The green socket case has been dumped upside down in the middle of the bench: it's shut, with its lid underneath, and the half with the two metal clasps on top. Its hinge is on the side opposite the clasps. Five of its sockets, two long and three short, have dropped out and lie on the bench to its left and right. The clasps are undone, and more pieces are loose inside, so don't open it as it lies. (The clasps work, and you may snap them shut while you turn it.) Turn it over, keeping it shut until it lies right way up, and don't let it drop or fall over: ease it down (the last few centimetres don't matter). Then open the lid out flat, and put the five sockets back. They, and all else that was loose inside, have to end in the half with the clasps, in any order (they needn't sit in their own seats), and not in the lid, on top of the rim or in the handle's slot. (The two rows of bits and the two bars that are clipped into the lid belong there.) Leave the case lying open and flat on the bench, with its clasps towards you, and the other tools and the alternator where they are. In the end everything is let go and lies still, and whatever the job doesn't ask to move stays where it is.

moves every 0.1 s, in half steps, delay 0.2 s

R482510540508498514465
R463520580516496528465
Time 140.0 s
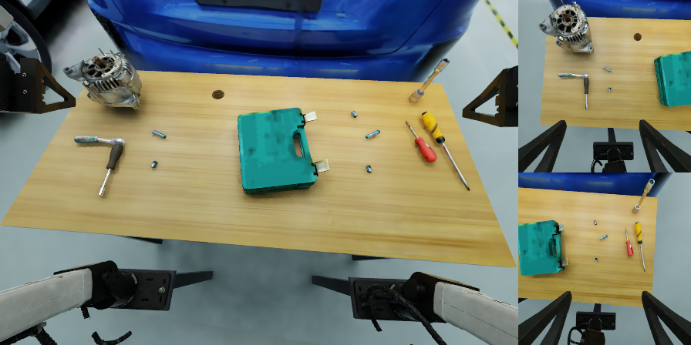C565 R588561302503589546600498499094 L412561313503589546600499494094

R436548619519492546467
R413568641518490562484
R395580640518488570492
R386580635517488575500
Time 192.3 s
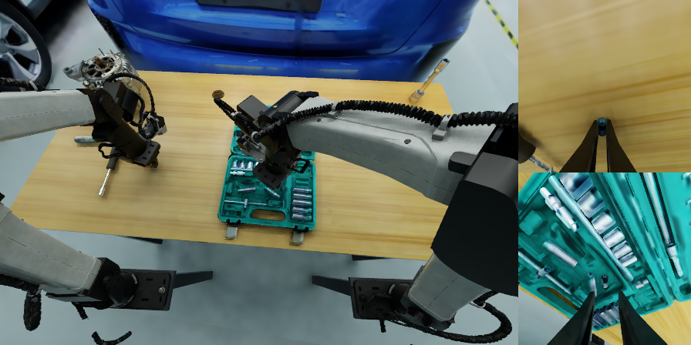C565 R508622305498600504566498575031 L419635321501600501595500469011

R597472590493520499500 L506464489494504500490
R599492585491518499500 L512434487491506499490
R600498582494516500500 L545398488494518500490
R600496582497516503500 L575370493500530500490
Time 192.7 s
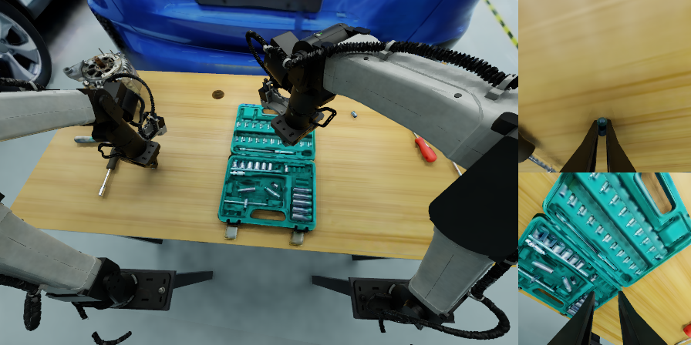C565 R518610323495599510576497565031 L419635321501600500595499469011

R605500578498516505500 L619384484504546498490
R609506577498516505500 L645406474504556498490
R615512570500516504500 L655444457501560497490
R618518567500516504500 L655464450499560498490
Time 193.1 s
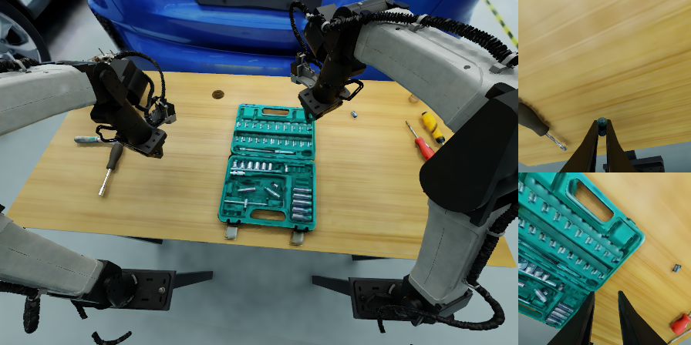C565 R534609340496599513584497554031 L428623322500600500591500458011

R619522560502516504500 L653474447501558497490
R617526560504514505500 L654478448505556496490
R614538553504514505500 L652492445503550497490
R609546551504512505500 L649506442501546497490
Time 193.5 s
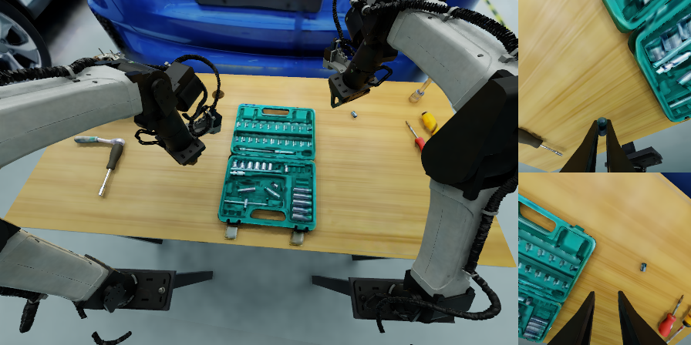C565 R556611355497599517592496540031 L457619314500600500570500428011

R583554535502508506500 L622516450499536498490
R557556524502504504500 L597518458499526498490
R527538513 L562504482501512497490
R506526504500496504500 L538494498502504495490
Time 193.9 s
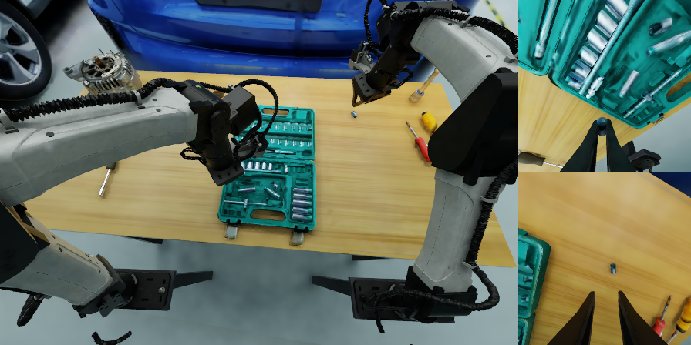C565 R574619361499599517595496530031 L478622303499600498548499412011

R499522498498494505500 L523486508504500494490
R498522496498494505500 L520484507504498494490
R500522494498494505500 L520486507504500494490
R500522494495496504500 L518484508504500494490
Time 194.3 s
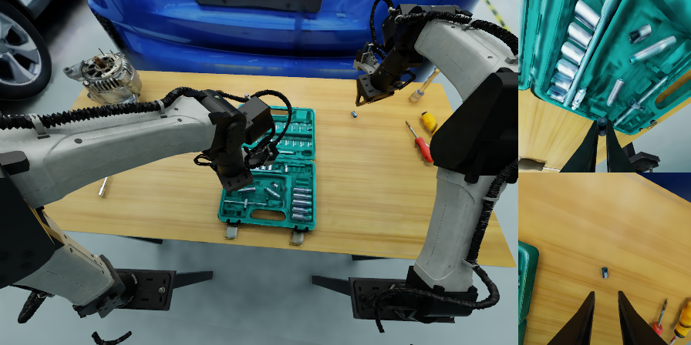C565 R576620362499598519596496529031 L482624301498600498544499410011

R500514494497496503500 L515488505502500495490
R499504498 L511494500
L506496498
L503498497
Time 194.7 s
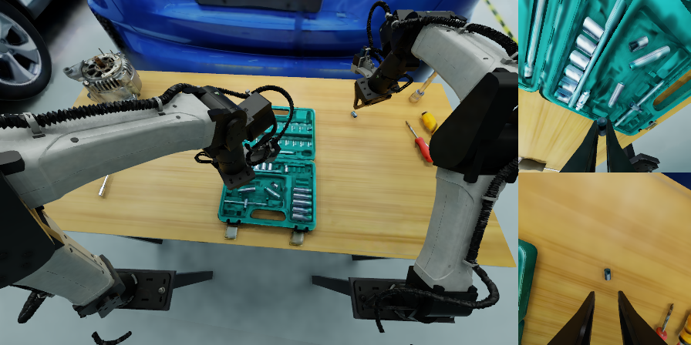C565 R575623362497598517595498531031 L483622302500600499545500411011

R504496500 L504498498
R504496500
R504496500
R503496501
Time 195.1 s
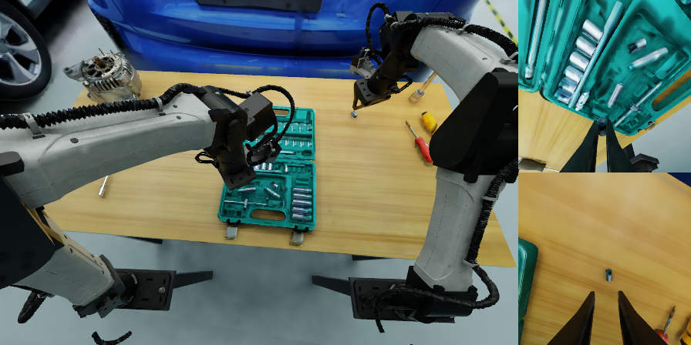C565 R575623362496598517595498532031 L484622302500600500545500411011

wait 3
R501518508502500499500 L509518516501500497490
R502538516506500500500 L517534532503500497490
R502552514504500500500 L516552530
R502558510 L512560523
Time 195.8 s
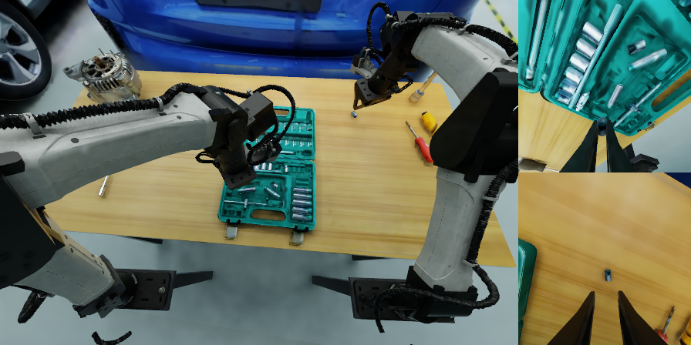C565 R576623362496598517595498532031 L484622302500600500545500411011

R501548513 L503548512
R501544513500500500500 L493542503500502500490
R499544507 L486538497
R498542501 L485536495495502504490
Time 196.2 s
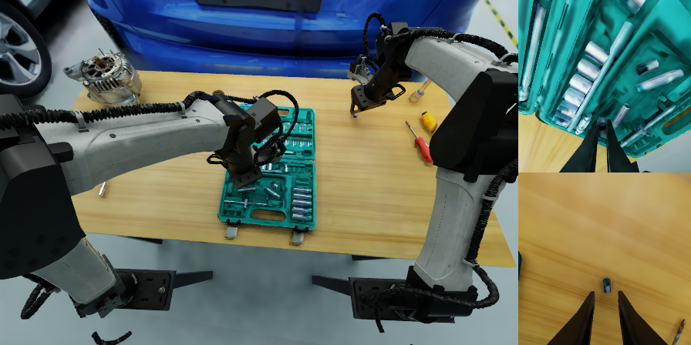C565 R576629363496598519595498532031 L488628306502600502545501411011

R500538494 L483530494495500504515
R499538487497500499500 L483524494495500504515
R498526490 L482514492495500504513
R499524492 L479506496496500506500
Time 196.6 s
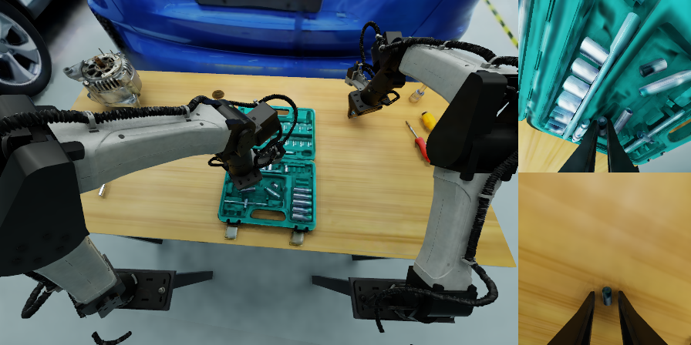C565 R576634363496598518595498532031 L488631305502600501545500411018

R499516492496500500477 L471476499497496508500
R500510494493500499477 L467446503498492505500
R500508496495500498488 L439406514503478501500
R501504497 L412374523507464497500
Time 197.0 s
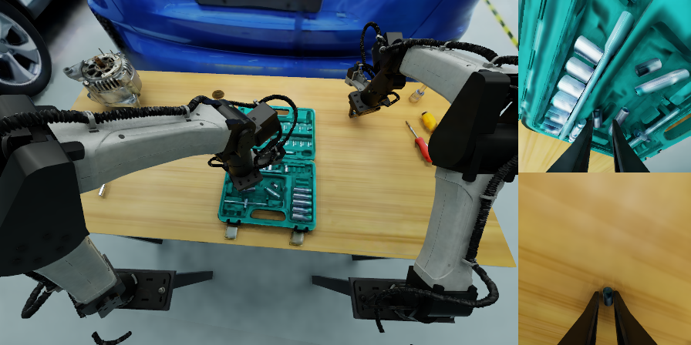C565 R576635363495598519595498532016 L488631304502600499545498411025

R500500496495500498489 L382356528515448490500
R501496493493500499489 L369356527520440485500
R492462490493498499490 L354380514522432485500
R484432487492496497490 L344410499518428486500
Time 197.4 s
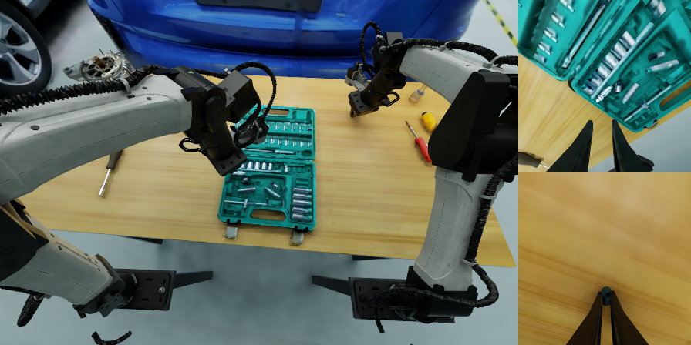C565 R576634363495598519595498532011 L480617309505600503557499418025

R446406474495486498490 L336438478516422487500
R413394460495478498490 L335450472518420486500
R369404437498468496490 L358466465517430489500
R343392432507460497490 L382480464514442492500
